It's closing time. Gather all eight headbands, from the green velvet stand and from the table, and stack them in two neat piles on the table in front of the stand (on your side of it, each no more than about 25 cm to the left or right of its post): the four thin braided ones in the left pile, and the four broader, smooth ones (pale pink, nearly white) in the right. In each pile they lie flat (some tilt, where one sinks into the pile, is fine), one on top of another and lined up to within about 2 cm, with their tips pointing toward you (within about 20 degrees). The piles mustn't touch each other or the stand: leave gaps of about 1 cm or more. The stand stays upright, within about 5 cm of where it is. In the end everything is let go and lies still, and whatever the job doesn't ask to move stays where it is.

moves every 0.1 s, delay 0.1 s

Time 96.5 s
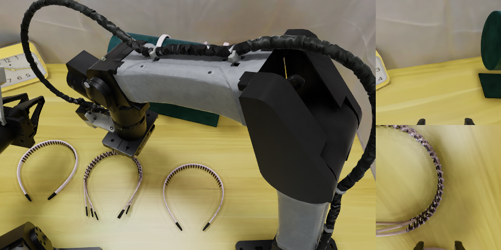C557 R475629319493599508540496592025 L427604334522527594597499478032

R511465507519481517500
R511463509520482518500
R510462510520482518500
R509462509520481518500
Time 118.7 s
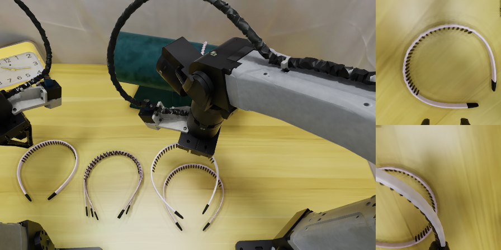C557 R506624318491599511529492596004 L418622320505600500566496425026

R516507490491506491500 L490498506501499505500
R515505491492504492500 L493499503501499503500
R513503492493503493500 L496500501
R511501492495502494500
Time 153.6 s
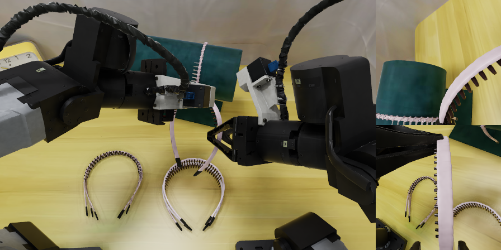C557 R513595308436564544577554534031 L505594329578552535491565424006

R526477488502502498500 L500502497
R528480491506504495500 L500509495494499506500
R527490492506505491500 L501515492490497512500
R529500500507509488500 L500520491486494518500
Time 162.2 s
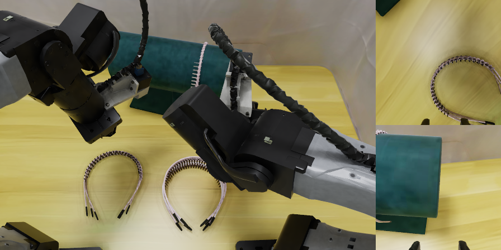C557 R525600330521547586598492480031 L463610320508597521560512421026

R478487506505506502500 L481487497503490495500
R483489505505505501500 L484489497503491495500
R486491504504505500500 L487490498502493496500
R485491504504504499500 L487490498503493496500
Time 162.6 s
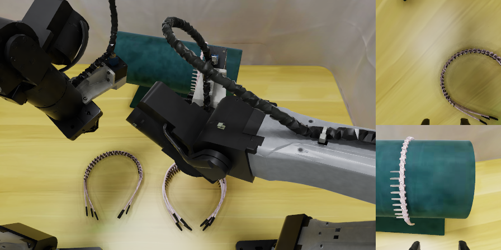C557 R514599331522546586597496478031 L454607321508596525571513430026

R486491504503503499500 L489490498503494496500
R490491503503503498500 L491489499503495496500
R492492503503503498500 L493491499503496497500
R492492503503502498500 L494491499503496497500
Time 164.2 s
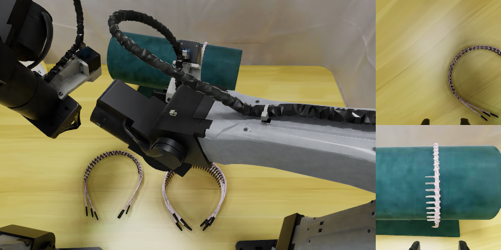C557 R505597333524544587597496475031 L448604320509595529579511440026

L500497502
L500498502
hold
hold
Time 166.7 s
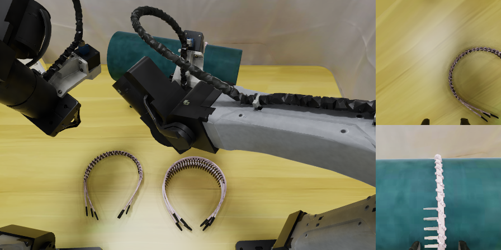C557 R508602346525543587596495474031 L448603320510595530579511440026

R499502501
hold
hold
hold
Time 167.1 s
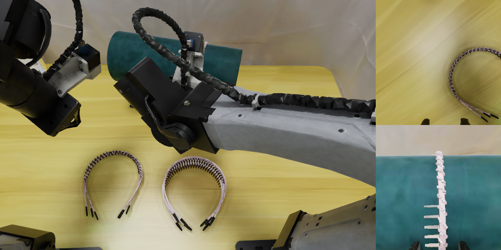C557 R508603346525543587597495475031 L448603320510595530579511440026

R500501500500500500495
R500501500500500500495
R500501499500500500490
R500500500500501500490
R501499500500501499490
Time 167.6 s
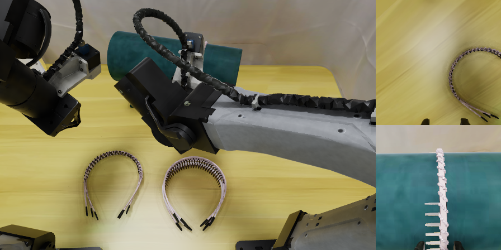C557 R507603346524544587597496475022 L448603320510595530579511440026

R501499500501501499490
R501497500501501500492
R501497500501501500494
R502495498501501500495 L508498499504507499500
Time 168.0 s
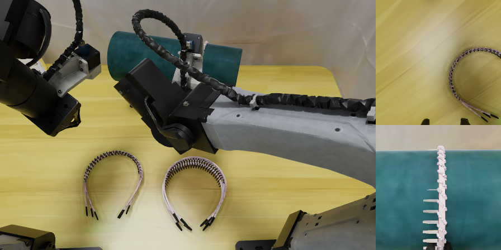C557 R507604346525544586597495475007 L448603320510595530579511440026

R503493496501501500495 L516496498509514497500
R517492493 L523493497512519495500
R531492490 L527489497514522493500
R532492490501500500505 L523490500512517493500
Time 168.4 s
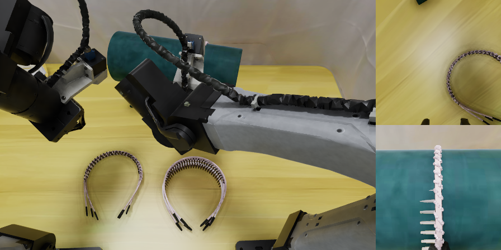C557 R509604345525544586597495474004 L451603320515593535572514432026

R535492490 L524491500511518493500
R533493490 L525492500512519493500
R528496491 L523492499511517494500
R530494491 L524490499512518494500
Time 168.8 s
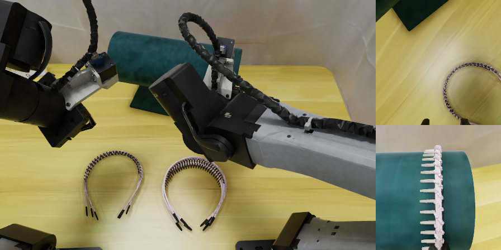C557 R522603341527544586596495472005 L457601319525588541561518423026

R531495492 L526489500513520493500
R527496492 L523490500511517494500
R527490490500495501500 L525490499512519493500
R526486488499493502500 L527488499513521492500
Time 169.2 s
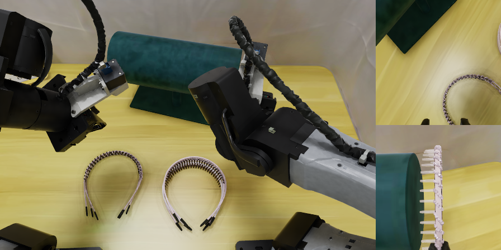C557 R533602338528544586596495471005 L462600319535583544550524416026

R522489488498493502500 L523489499511518493500
R517484484496489503500 L523488499511518493500
R511482481492485504500 L524488498512518493500
R511475477491483506500 L525489497512519493500
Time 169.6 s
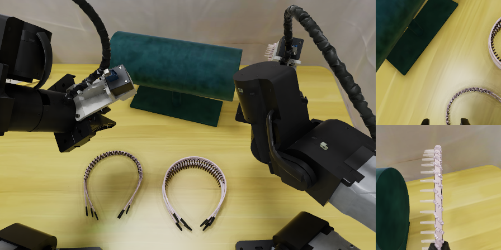C557 R542597335523545586597500474005 L467599319546577545538529412026

R506463473492481509500 L526488496513520493500
R500462470491478511500 L528486497514520492500
R495472471491478509500 L526486497513519492500
R484480466489476510500 L526485497513520492500
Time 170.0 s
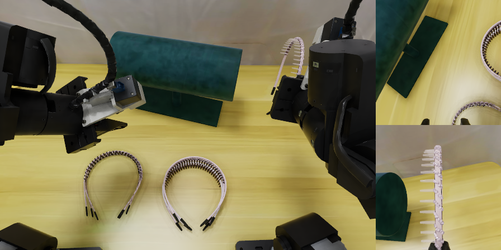C557 R549586329513550585598507481005 L472598318555571544526535410026

R473483460489473511500 L527484497514521492500
R472483464491475510500 L525486496512519493500
R467485463493477511500 L525488495512519493500
R460491461493477512500 L525488496512520492500
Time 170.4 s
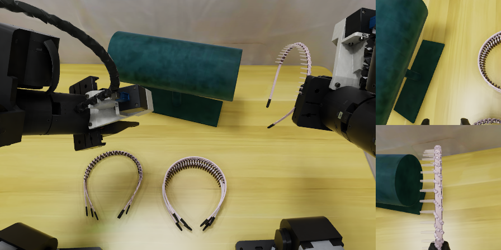C557 R547580319494561579599516496005 L479595318566563541512545411026

R461493462493479512500 L524488496512519492500
R459497466493480513500 L518489496509515494500
R457501472493482515500 L513490496507510495500
R464502479495486513500 L509491496504507496500
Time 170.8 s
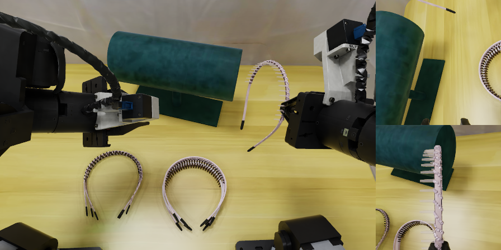C557 R536580310472566570596526514005 L484594318573557536502551414026

R467509489495488514500 L507493496503505496500
R470517497494490514500 L506495496502504497500
R467519501494489514500 L506495496502504497500
R472506502499490512500 L504496497501503498500
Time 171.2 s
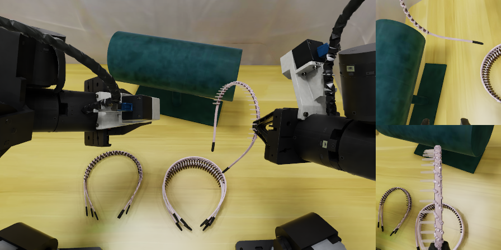C557 R527587307458570558591537522005 L485593317575556535500553415026

R473500505501491511500 L502496498
R475499506502491511500 L501498498
R475503506501491510500 L500498499
R477503505501491509500
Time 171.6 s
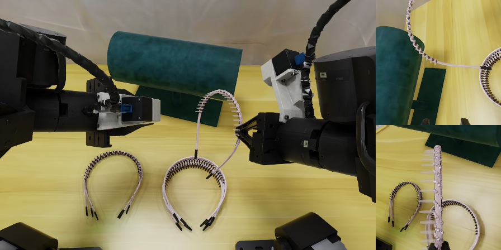C557 R522591307451569553587543525005 L486593317577554534499554416026

R479499505502492509500
R481497504502492508500
R483496503502493508500
R483497502502493507500
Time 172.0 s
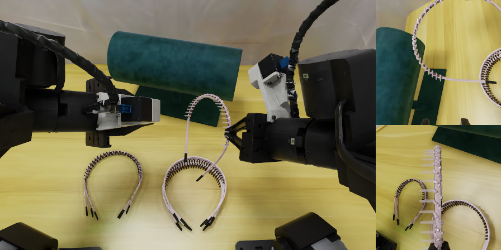C557 R518595309445568548583548527005 L486592317577554534499554416026

R484498502503494507500
R485498502503494507500
R487495501503495506500
R489492501503495506500
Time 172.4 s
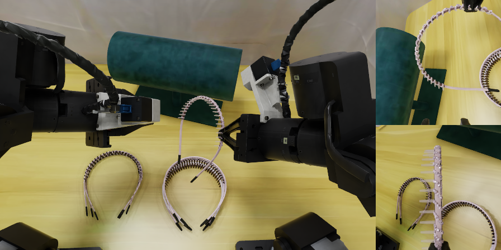C557 R516597309442567546582550529005 L486592317577554534499554416026

R491491501503496505500
R491492500503496505500
R492492500503496504500
R492492500504496504500
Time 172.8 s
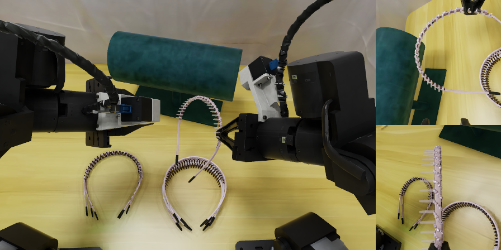C557 R515597309441567545581551529005 L486592317577554534499554416026

R494493500503497504500
R495495499502497503500
R497497499
hold
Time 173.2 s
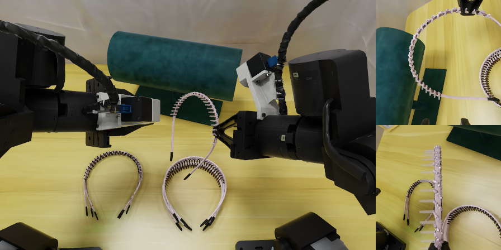C557 R513595310437564545578554533005 L486592317577554534499554416026

hold
hold
hold
hold
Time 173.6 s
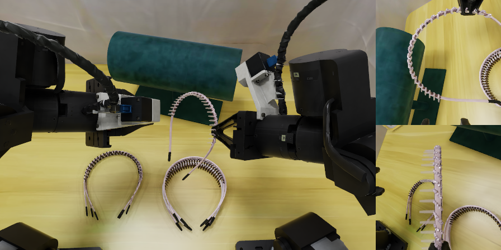C557 R513594310436563545577554534005 L486592316577554534499554416026

hold
L511495510503501500500
L522491520506503500500
L523489523506502500500
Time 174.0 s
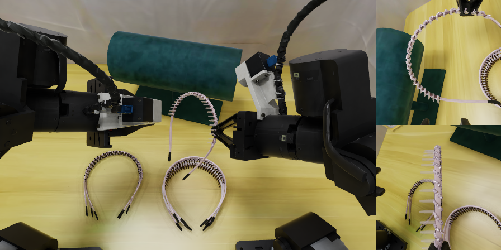C557 R513594310436563545577554534005 L487592317577554533498554416026

L524487528508501500500
L522489527509500500500
L521487523509500499500
L519494520507499498500
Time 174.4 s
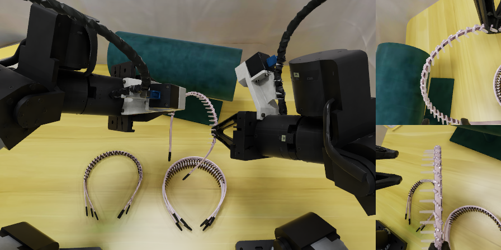C557 R513594310436563545577554534005 L494591322577555531493556418026

L516499517505499498500
L514501515504499498500
L510500513503498498500
L508500511503498498500
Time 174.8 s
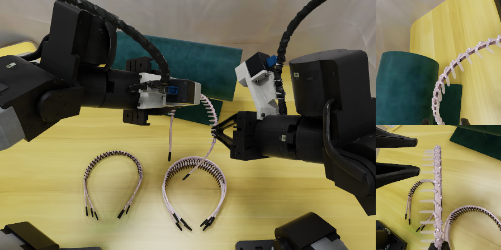C557 R513594310436563545577554534005 L500592326578554532493559420026

L508500510503498498500
L509503509
L509505509
L508505509
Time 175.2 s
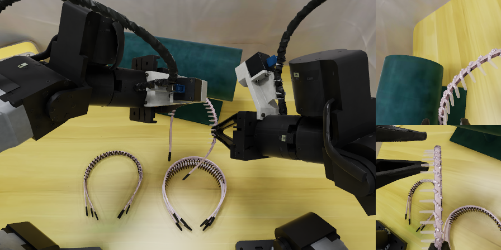C557 R513594310436563545577554534005 L502592327578552534494561421026

L507506508
L505504507
L503503505
L502503504
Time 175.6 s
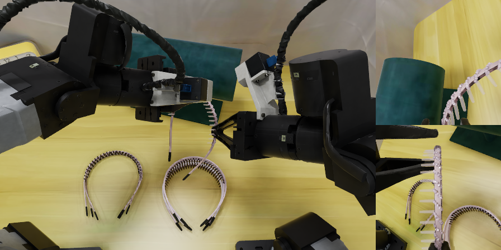C557 R513595310436563545577554534005 L504593329578552534494561421026

L501503504
L501503504
L501504504
L501504503
